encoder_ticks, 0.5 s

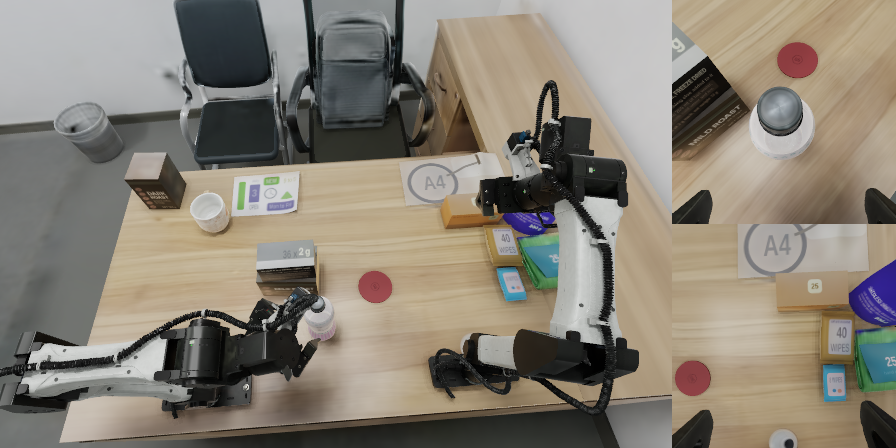R joints -13 77 98 -84 -7 -11, 274 -353 317, 47 1 -88, 0 -100 -2, 94. L joints -90 54 54 -57 -27 -36, 79 79 216, 47 -47 -75, -71 -70 -1, 93. Camera -110 4 919, 51 -2 -86, -8 -100 -2
1896,2922,3166,1089,1970,1922,94,1029,2667,2666,1395,1737,1644,93

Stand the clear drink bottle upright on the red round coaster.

1896,2922,3166,1089,1970,1922,94,1138,2735,2561,1617,1804,1744,94
